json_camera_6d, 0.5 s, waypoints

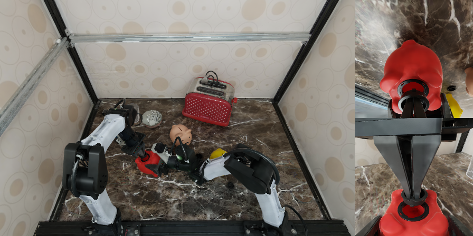R -116 180 859, -92 -7 38, 31 -73 61, 77. L -156 159 856, 31 68 66, 46 -72 52, 1. Camera 879, 0 -64 -77
{"right": {"position": [-0.116, 0.180, 0.859], "rotation": [-0.229, -0.684, -0.692, 0.312, -0.725, 0.614], "gripper": 0.077}, "left": {"position": [-0.156, 0.159, 0.856], "rotation": [-0.832, -0.147, 0.536, 0.463, -0.716, 0.522], "gripper": 0.001}}

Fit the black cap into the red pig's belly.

{"right": {"position": [-0.116, 0.180, 0.859], "rotation": [-0.229, -0.684, -0.692, 0.312, -0.725, 0.614], "gripper": 0.037}, "left": {"position": [-0.151, 0.169, 0.861], "rotation": [-0.832, -0.145, 0.535, 0.462, -0.715, 0.524], "gripper": 0.000}}
